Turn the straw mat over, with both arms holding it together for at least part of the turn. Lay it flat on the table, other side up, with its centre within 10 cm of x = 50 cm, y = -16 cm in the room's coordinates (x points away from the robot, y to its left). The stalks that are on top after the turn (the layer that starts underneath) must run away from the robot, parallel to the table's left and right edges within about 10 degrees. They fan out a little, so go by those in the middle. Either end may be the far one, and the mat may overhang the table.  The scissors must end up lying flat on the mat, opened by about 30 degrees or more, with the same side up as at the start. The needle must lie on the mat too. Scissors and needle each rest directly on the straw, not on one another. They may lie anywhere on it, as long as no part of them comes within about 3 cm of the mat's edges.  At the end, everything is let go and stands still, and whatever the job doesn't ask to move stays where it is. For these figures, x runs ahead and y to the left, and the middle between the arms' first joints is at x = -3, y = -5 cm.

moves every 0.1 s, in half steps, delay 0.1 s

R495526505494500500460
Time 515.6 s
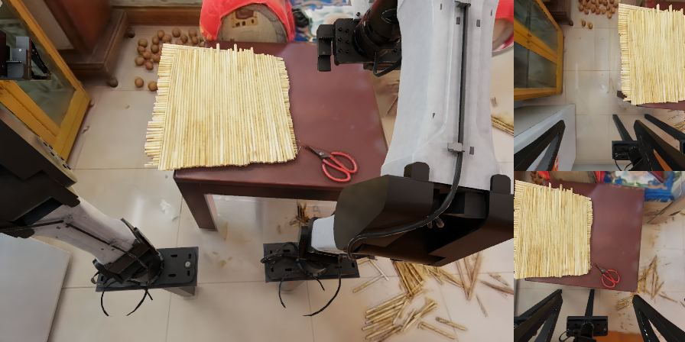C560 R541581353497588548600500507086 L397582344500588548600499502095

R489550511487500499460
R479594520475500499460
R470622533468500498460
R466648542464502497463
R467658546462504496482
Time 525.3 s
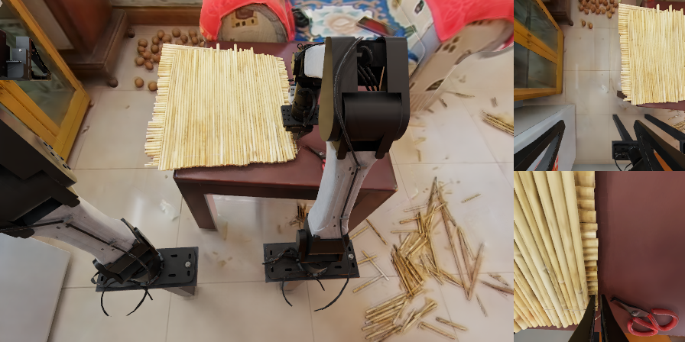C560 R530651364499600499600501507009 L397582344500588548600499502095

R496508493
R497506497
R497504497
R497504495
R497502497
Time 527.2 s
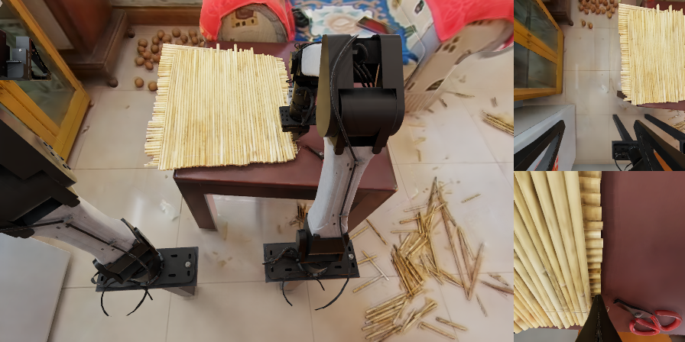C560 R529651367499600494600502508001 L397582344500588548600499502095

R520462575509500502500
R531448562508500500500
R542438547506500500500
R533450522
R519468509
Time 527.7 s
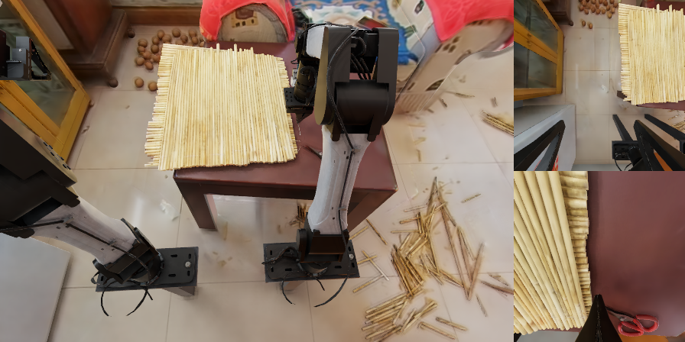C560 R534645378499600499600501506001 L397582344500588548600499502095

R508484500
R505486505
R505484509
R505484511
R503486512
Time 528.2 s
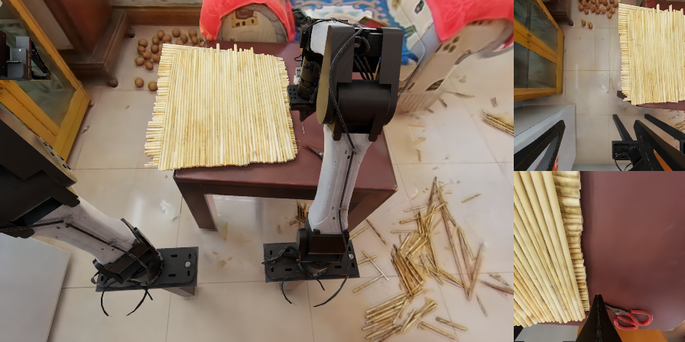C560 R534644377499600497600502507001 L397582344500588548600499502095

R505490509
R503494505
R502496501
R502496501
R501496502
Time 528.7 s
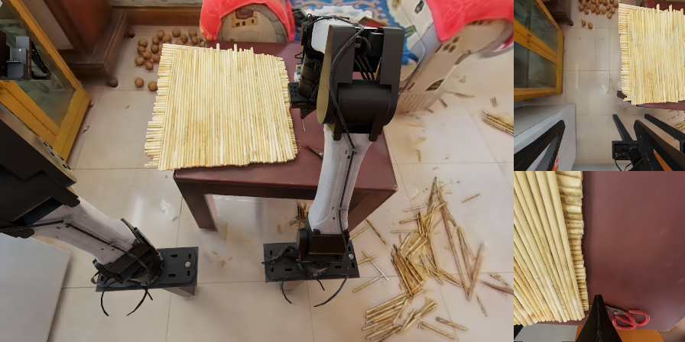C560 R535643378499600498600502508001 L397582344500588548600499502095

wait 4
R527498499
R553498496
R602500493500502500500
R634500489
R656500487500500500500
R664502487
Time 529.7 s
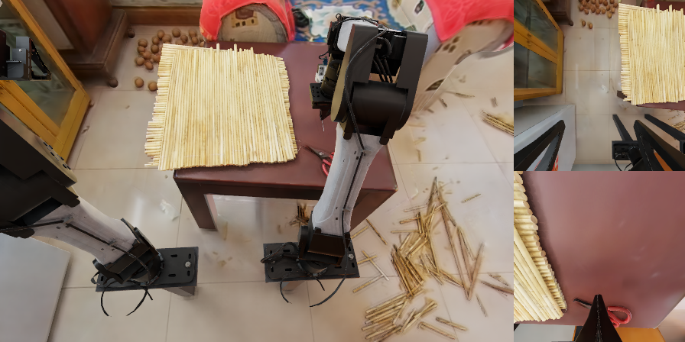C560 R559642376499600500600501501001 L397582344500588548600499502095

R660510488498494501500
R653518483494492502500
R612534484494490502500
R575548486494488502500
R528560490493488504500
